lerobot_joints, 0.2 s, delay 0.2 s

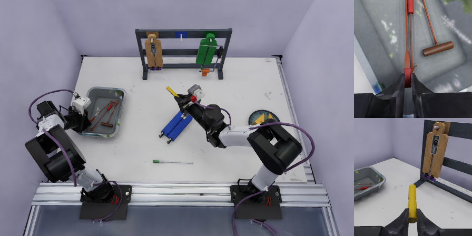R joints 42 96 38 63 0 -3, 352 12 187, 75 66 8, 66 -75 3, 13. L joints 38 89 49 -28 42 59, 300 417 57, 62 -35 -70, -49 -87 0, 10. Camera -148 8 966, 46 1 -89, 0 -100 -1
{"right_j1.pos": 42.0, "right_j2.pos": 96.0, "right_j3.pos": 37.8, "right_j4.pos": 63.5, "right_j5.pos": 0.4, "right_j6.pos": -2.6, "right_grip.pos": 15, "left_j1.pos": 38.1, "left_j2.pos": 89.2, "left_j3.pos": 49.4, "left_j4.pos": -27.7, "left_j5.pos": 41.7, "left_j6.pos": 58.7, "left_grip.pos": 11}

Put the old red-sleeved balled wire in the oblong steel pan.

{"right_j1.pos": 42.0, "right_j2.pos": 96.0, "right_j3.pos": 37.8, "right_j4.pos": 63.5, "right_j5.pos": 0.4, "right_j6.pos": -2.6, "right_grip.pos": 0, "left_j1.pos": 38.1, "left_j2.pos": 89.2, "left_j3.pos": 49.4, "left_j4.pos": -27.7, "left_j5.pos": 41.7, "left_j6.pos": 58.7, "left_grip.pos": 32}
